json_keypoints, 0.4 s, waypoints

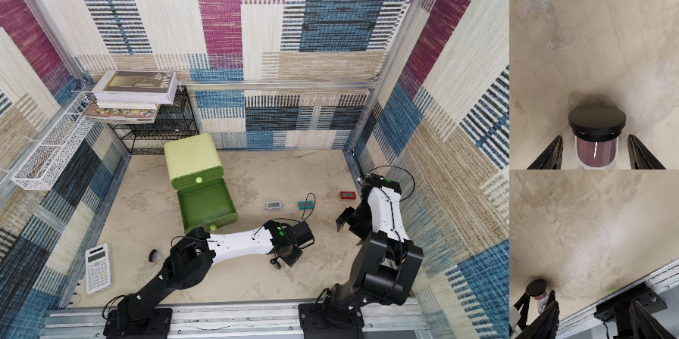R 214 -389 139, -11 11 -99, -71 -71 0, 70. L 209 -187 27, 23 -22 -95, -71 -70 -1, 60. Camera -109 -60 904, 63 -2 -78, -3 -100 0
{"right": {"points": [227.4, -402.1, 257.6, 245.5, -357.5, 138.9, 182.1, -421.2, 139.3]}, "left": {"points": [181.9, -160.7, 141.0, 180.7, -215.6, 27.0, 237.8, -159.1, 27.5]}}

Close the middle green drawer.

{"right": {"points": [231.1, -387.3, 254.3, 254.1, -344.9, 135.4, 185.3, -403.5, 135.6]}, "left": {"points": [169.4, -133.3, 209.6, 196.7, -195.2, 102.7, 242.3, -129.6, 106.3]}}
